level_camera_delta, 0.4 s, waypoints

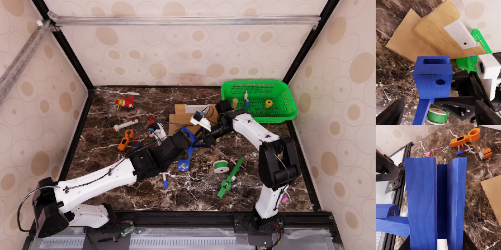R 30 764 394, -84 50 -20, 9 50 86, 41. L -32 693 361, 29 60 75, 68 -68 28, 81. Camera 912, 0 85 53, 100 0 0

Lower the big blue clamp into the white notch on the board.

R500496500502500500459 L502506498498497502499
